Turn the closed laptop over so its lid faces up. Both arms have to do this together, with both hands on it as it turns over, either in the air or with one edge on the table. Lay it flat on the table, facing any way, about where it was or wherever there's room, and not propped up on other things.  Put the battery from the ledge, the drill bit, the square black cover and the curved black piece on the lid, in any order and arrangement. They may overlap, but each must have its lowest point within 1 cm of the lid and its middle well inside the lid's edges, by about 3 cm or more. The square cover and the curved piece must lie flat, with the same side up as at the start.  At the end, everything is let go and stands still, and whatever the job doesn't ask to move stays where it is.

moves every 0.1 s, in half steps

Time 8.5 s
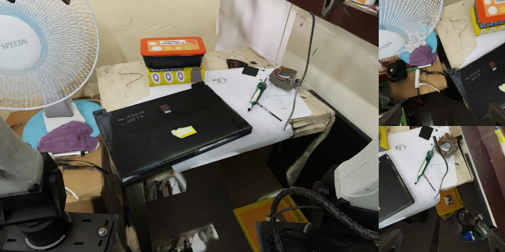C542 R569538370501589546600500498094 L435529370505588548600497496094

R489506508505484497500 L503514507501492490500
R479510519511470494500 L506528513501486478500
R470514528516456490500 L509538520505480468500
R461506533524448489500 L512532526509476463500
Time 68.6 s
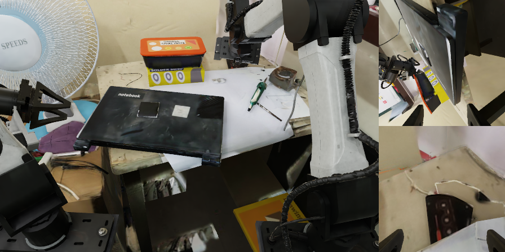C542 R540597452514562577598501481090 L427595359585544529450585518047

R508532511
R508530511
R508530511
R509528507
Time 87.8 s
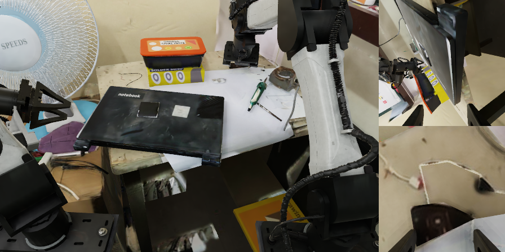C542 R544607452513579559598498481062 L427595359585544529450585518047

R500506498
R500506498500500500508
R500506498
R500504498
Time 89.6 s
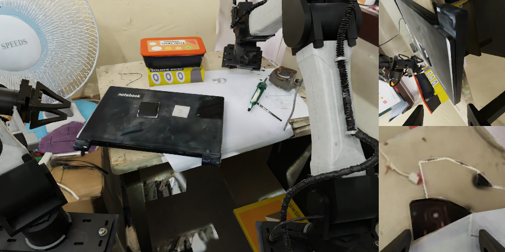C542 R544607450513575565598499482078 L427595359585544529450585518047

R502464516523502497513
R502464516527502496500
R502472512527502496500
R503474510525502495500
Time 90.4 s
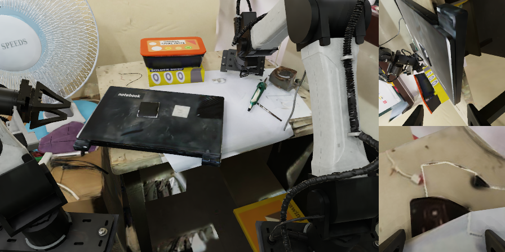C542 R544607449511565576599502484086 L427595359585544529450585518047

R501478508513504496500
R499478508511504495500
R499480508509504495500
R499480508507504495500
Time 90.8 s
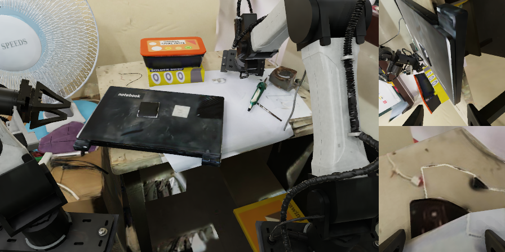C542 R544606449512563577599502483086 L427595359585544529450585518047

R499480506507504495500
R497482506507502497500
R499484506
R501488504
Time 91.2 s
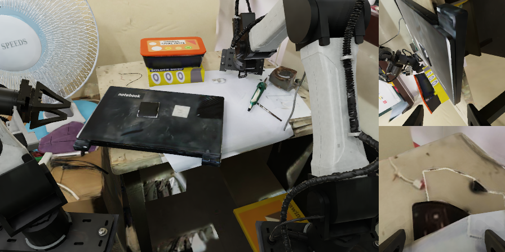C542 R544605450514561578598500482086 L427595359585544529450585518047

R502492502
hold
hold
hold
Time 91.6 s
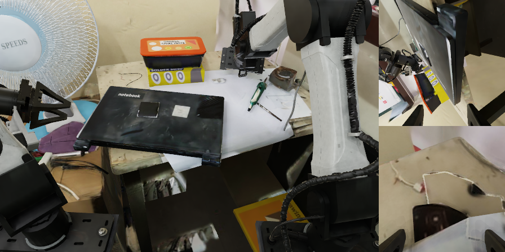C542 R544604450514560579598500482086 L427595359585544529450585518047

hold
R498510500
R496514501
R494518501
R494524501
R494530501
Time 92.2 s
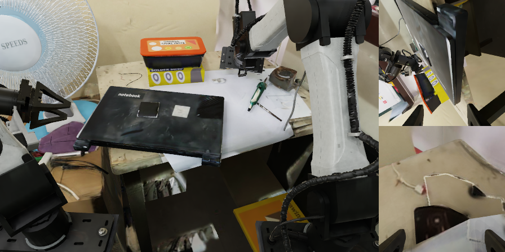C542 R544603451514559580598501482086 L427595359585544529450585518047

R496534501
R498540500
R498542498494500499500
R498546498492500499500
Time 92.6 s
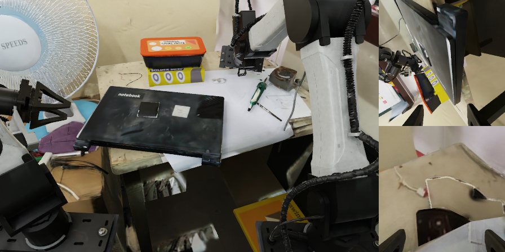C542 R544602451514557581598501482086 L427595359585544529450585518047

R499546496492500499500
R499546496492500499500
R499546496492500499495
R499546496492500499495
R499546496492500499495
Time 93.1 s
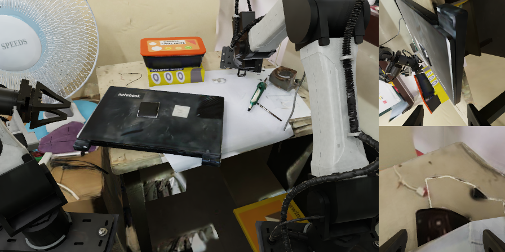C542 R544604451514558580598501482081 L427595359585544529450585518047

R499540496492500499495
R498522498496500499495
R500510498496500499495
R502510498496502499495
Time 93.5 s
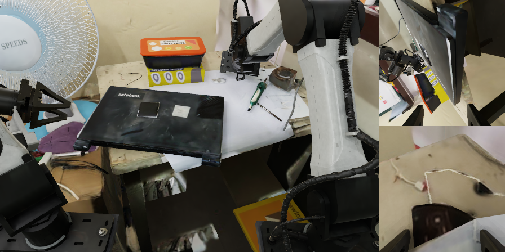C542 R543606451514559580598501483074 L427595359585544529450585518047

R503510496496502499495
R503510496496502499495
R503510496496500499495
R503510494496500499495
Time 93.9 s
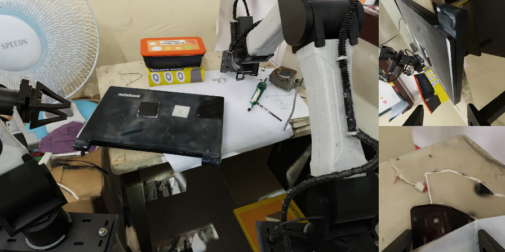C542 R543606452514558580598501482071 L427595359585544529450585518047

R503510494496500499495
R503510494496500501508
R503510494
R503510494
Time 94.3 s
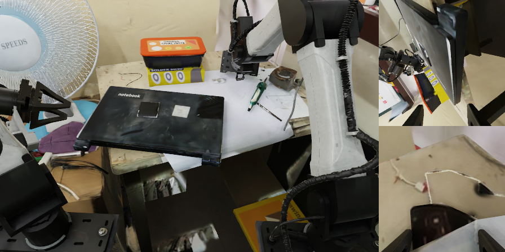C542 R543606452514558580598501482071 L427595359585544529450585518047

R503510494
R501510494
R501510496
R499510496
R499508496
R499508496
R499508496
R499508496
R497508495
R499506496
R498506498
R498506498
R498506498
R499506496
R500504498
R500504498
R501506496
R500504498
R500506498
R498502500500500500500
R498498502
R499496504504500501500
R499492508506500501500
R499486510510500501500
R498482514512500502500
R498478516514500502500
R497474520516500502500
R497468522518500503500
R496464526522500503500
R497464524520502503500
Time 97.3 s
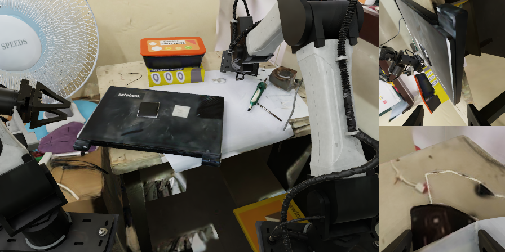C542 R543606452514558580598501482071 L427595359585544529450585518047

R497464524520502503500
R499464522518502503500
R499464520518502503500
R499464520518502503500
R499464520518500503500
R499464520518500503500
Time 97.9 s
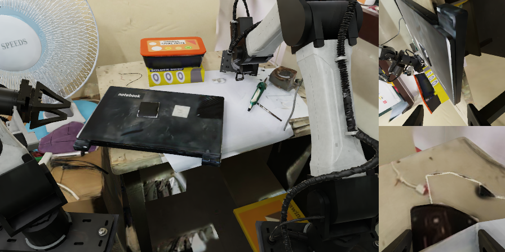C542 R543606453514557581598502482071 L427595359585544529450585518047

R499466518516500502500
R498466516516500502500
R498468514514500502500
R498470512512500502500
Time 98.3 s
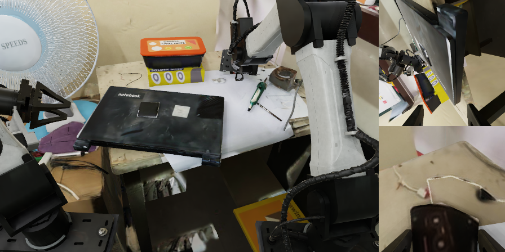C542 R543605454513554583598503482071 L427595359585544529450585518047

R499472510510500501500
R499478508506500501500
R499482504
R500486502
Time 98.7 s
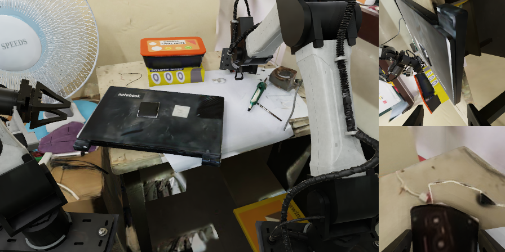C542 R543604454513553584598503483071 L427595359585544529450585518047

R500486502
R500486502
R500486502
R500488502
R500488502
R500488502
R500488502
R500488502
R500488502
R500490502
R500488502
R500490502
R500490502
R500492502
hold
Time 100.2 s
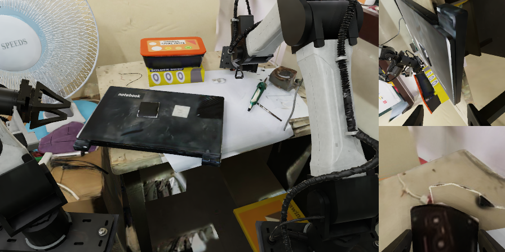C542 R542602454513552585598504483071 L427595359585544529450585518047

hold
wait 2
R493494481
R485488464498498500500
R479482436496496499500
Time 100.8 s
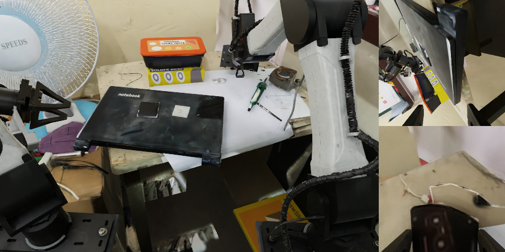C542 R542600452513552585598504483071 L427595359585544529450585518047

R469484419494494499500
R470494427492494497500
R470500425492494497500
R473506421492494497500
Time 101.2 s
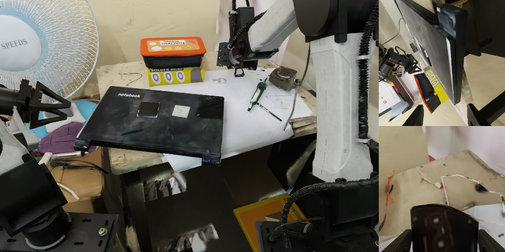C542 R537594441509553584599503488071 L427595359585544529450585518047

R479512418490496497500
R475506418492496497500
R473502417492496497500
R479506420492498497500
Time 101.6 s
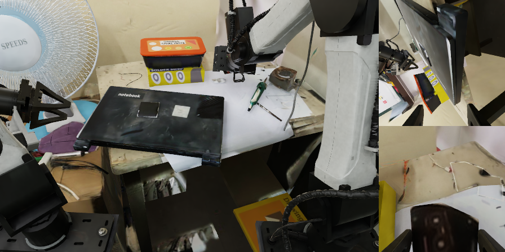C542 R531591429504554584600503494071 L427595359585544529450585518047

R477510420492498497500
R478514416491498495500
R481520419491500495500
R475518418491498495500
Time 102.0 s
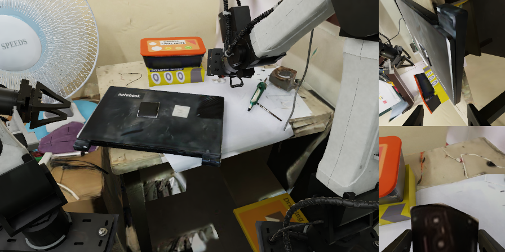C542 R524588418499555584600503499071 L427595359585544529450585518047

R473518419493498495500
R477522424491498493500
R471522423493498493500
R469524423493496493500
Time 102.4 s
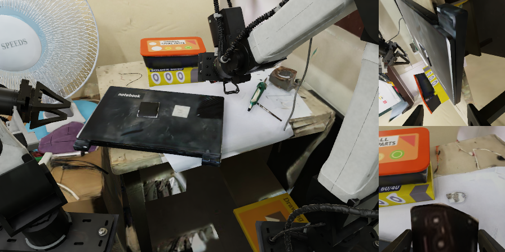C542 R516586407493555583600504505071 L427595359585544529450585518047

R474528428493498493500
R470530429493496493500
R468532431493494493500
R475534438493496493500
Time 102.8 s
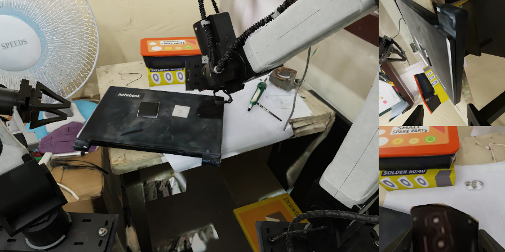C542 R506585396486555582599504514071 L427595359585544529450585518047

R476540440493494493500
R478546442495494493500
R481554449495494493500
R484554459497496493500
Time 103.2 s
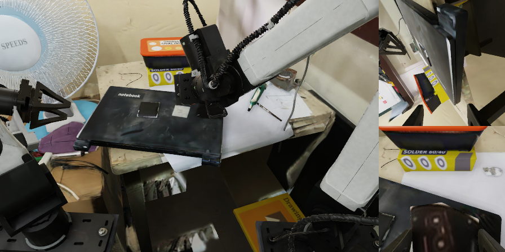C542 R500590387481558579598503522071 L427595359585544529450585518047

R497550479
R508554489499504496500
R517560492497506493500
R519566493495506491500
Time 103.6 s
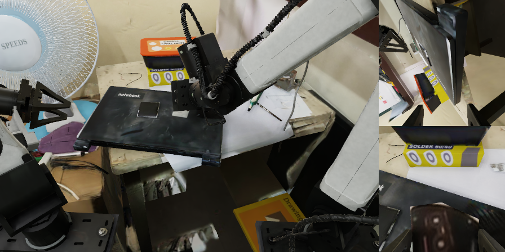C542 R498592386479557579597504523071 L427595359585544529450585518047

R517562492495506491500
R517558494495506491500
R517552494495506491500
R517552492495506491500
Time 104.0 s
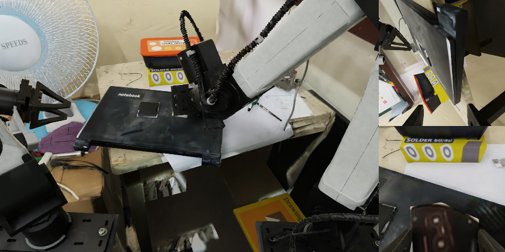C542 R498595386479558579597503523071 L427595359585544529450585518047

R519548493495506491500
R519548493495506491500
R519544493495506491515
R519544493495506491515
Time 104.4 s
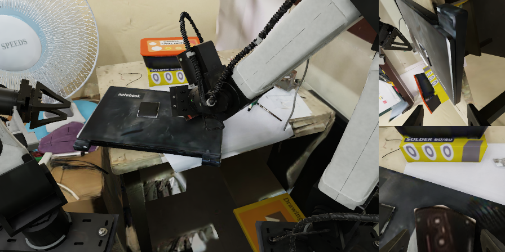C542 R498595386479558579597504523081 L427595359585544529450585518047

R520544491495506491509
R520544491495506491500
R517538492495506491500
R511520495499504496500
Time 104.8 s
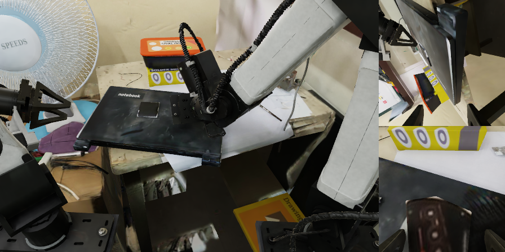C542 R500601385483560578598501521086 L427595359585544529450585518047

R504490501
R502476500
R500458500
R500438500
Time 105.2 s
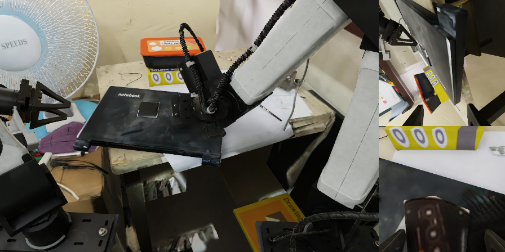C542 R501600384484561578598500521086 L427595359585544529450585518047

R498440502
R495450505
R495470503
R498480502
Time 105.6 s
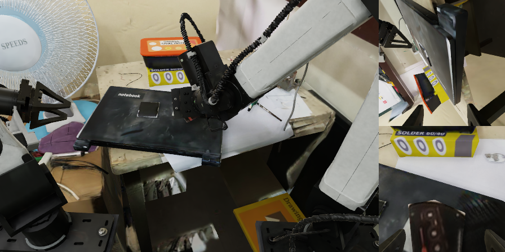C542 R501596384484560578598500521086 L427595359585544529450585518047

R495476503
R493474505
R493474505
R493478505
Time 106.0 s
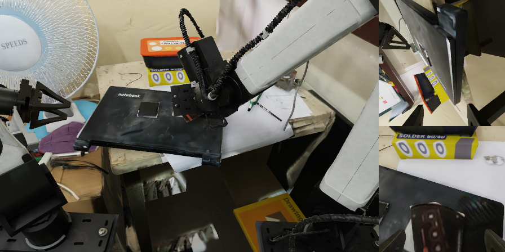C542 R501594385484560578598500521086 L427595359585544529450585518047

R498490502
hold
hold
hold
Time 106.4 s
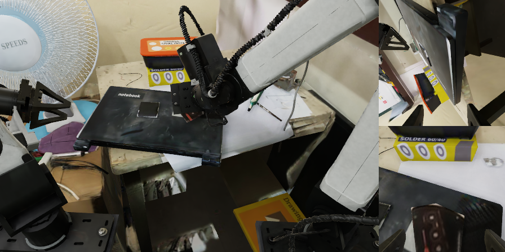C542 R501593385484560578598500521086 L427595359585544529450585518047

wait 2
R512506498489494494500
R527510494476488486500
R538512489466480481500
R547512484459476478500
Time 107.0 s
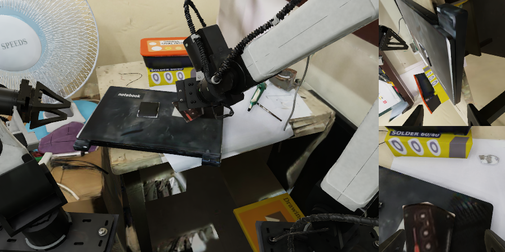C542 R505593386485567573598497522086 L427595359585544529450585518047

R551520481455474477495
R555524480452472479495
R557526480454474481495
R556526478458474484495
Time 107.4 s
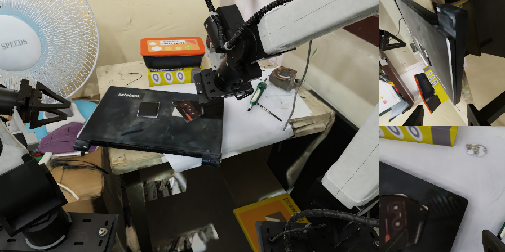C542 R515594387488579560596493528079 L427595359585544529450585518047

R548528475458474486495
R546530474458474486495
R548534473456474486495
R551540471454474485495
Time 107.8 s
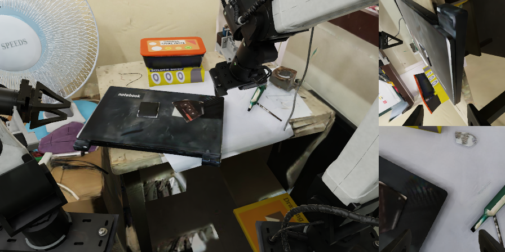C542 R524593388490587548593491535072 L427595359585544529450585518047

R558544464449472487495
R564542463445472486495
R571540470445472488495
R572538474447474490495
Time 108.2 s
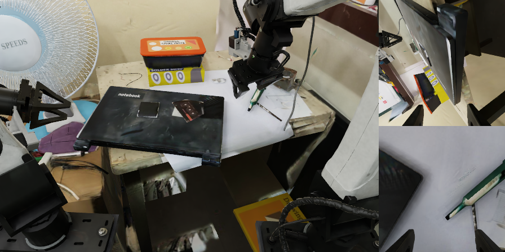C542 R536596388495595531590491542065 L427595359585544529450585518047

R566538473451478493495
R543536468458480496495
R531538466462482499495
R527538469464484501495
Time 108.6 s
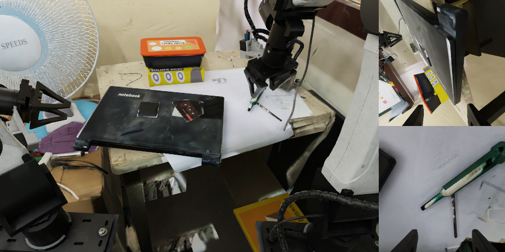C542 R545598388499598519587492548058 L427595359585544529450585518047

R526540471465486501495
R526538473467488503495
R518536470469490504495
R514534474471490504495
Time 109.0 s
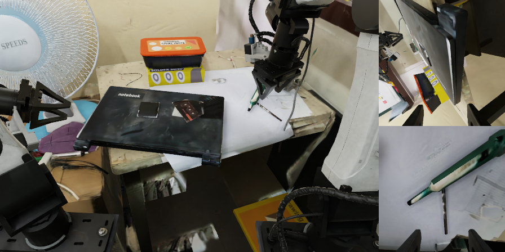C542 R550600389500599512586494551050 L427595359585544529450585518047

R512534473473492504495
R512534473473492504495
R512534471473492504495
R510532473475492505495
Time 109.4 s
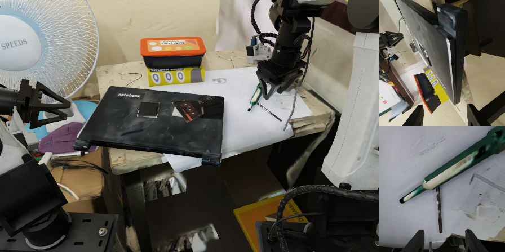C542 R552601389500600508585495553043 L427595359585544529450585518047

R506530471477494505495
R500530470479496505495
R498528471479496505495
R498528471481496505495
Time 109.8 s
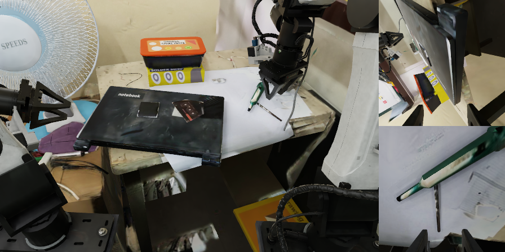C542 R553601388500600507584496553036 L427595359585544529450585518047

R498528473481496505495
R495526475483496504495
R495516481487498504495
R494506489493498503495
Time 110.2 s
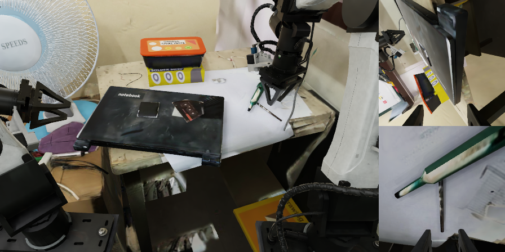C542 R553604385500600499584501555029 L427595359585544529450585518047

R495502493497500504495
hold
hold
hold
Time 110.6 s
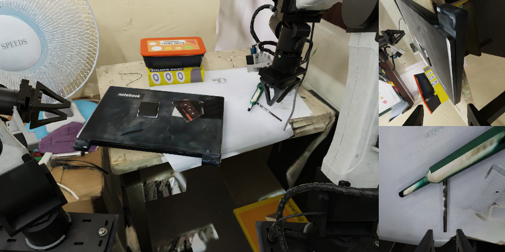C542 R552604385498600498584502555025 L427595359585544529450585518047

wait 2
R502518498
R502534498500498500500
R502544498
R502548500
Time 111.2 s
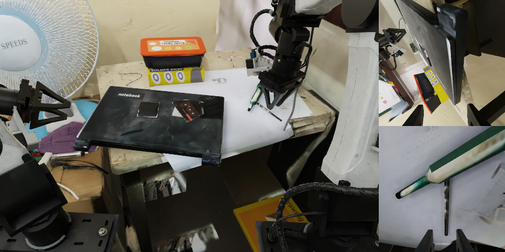C542 R552608383498600497583503555025 L427595359585544529450585518047

R501542506
R501534508
R501528508
R499524506
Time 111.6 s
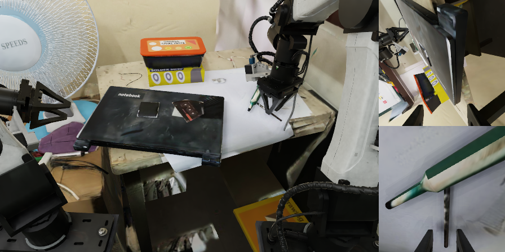C542 R552611384498600497583503555025 L427595359585544529450585518047

R499520506
R499518504
R499516504502500498495
R500514502502500498495
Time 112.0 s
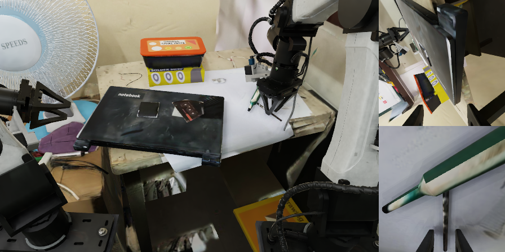C542 R552612384498600498583503555022 L427595359585544529450585518047

R500514502502500498495
R500514500502500500495
R500510500502500500495
R500506502502500498495
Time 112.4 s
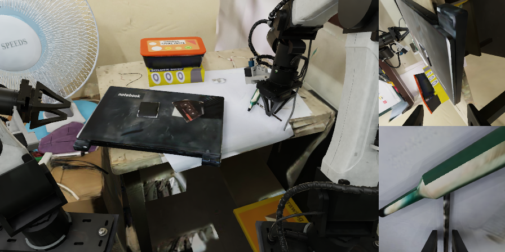C542 R552613384498600499583502556015 L427595359585544529450585518047

R499502504500500500495
R502502502500500500495
R502500500500500500495
R500500500500500500495
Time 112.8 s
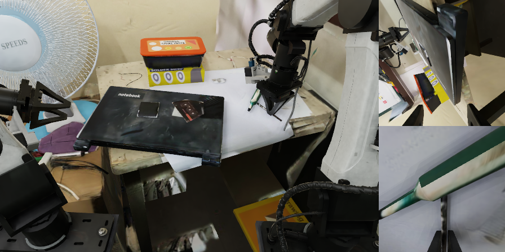C542 R553613384498600499583502555006 L427595359585544529450585518047

R498500500498500500495
R498500498498500500495
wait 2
R503498492498500500508
R508494487
